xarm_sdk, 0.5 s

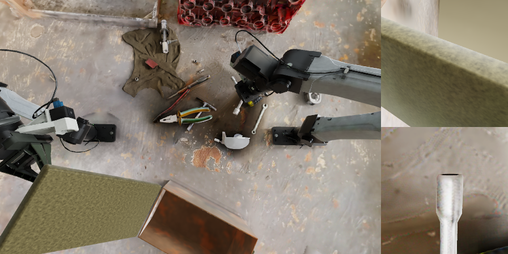R 149 -170 102, 20 16 -97, 55 -84 -3, 10. L -130 265 376, -72 -69 -6, -4 -4 100, 0. Camera -82 -3 715, 16 2 -99, 2 -100 -2
right.set_servo_cartesian([149.3, -170.0, 101.6, -178.3, -14.6, 32.7])
right.set_gripper_position(94)
left.set_servo_cartesian([-130.3, 264.7, 376.1, 93.2, 0.0, -46.4])
left.set_gripper_position(0)

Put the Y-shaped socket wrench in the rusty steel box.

right.set_servo_cartesian([15.3, -102.0, 170.9, -172.1, -20.8, 47.8])
right.set_gripper_position(0)
left.set_servo_cartesian([-130.3, 264.8, 375.9, 93.3, 0.0, -46.5])
